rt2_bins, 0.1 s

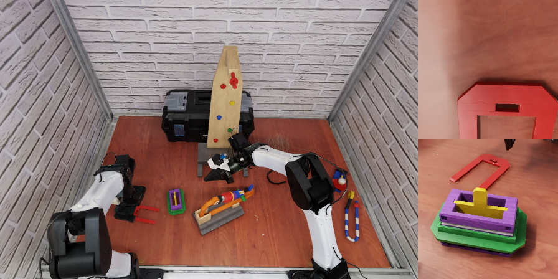R 330 64 93, -34 88 -34, 93 37 3, 0. L 218 329 57, -3 -1 -100, 99 -16 -2, 78. Camera -116 65 887, 63 -1 -78, 1 -100 1

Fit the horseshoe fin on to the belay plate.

0 128 128 128 128 128 128 255 128 128 123 128 128 128 36
